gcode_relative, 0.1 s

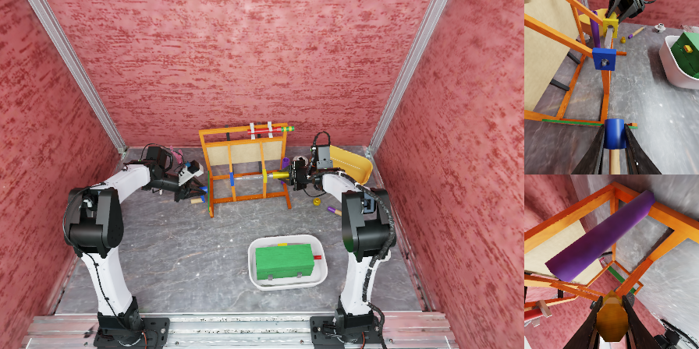R 481 -137 131, 44 73 -52, -71 -8 -70, 24. L 422 147 120, 14 -82 -56, -98 -19 5, 24. Camera -131 -60 883, 63 -1 -77, -1 -100 0

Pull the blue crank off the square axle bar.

T1 G91 G1 X0.0 Y0.0 Z0.0 A0.0 B0.0 C0.0 S11.2
T2 G91 G1 X0.0 Y0.0 Z0.0 A0.1 B0.0 C-0.2 S11.1
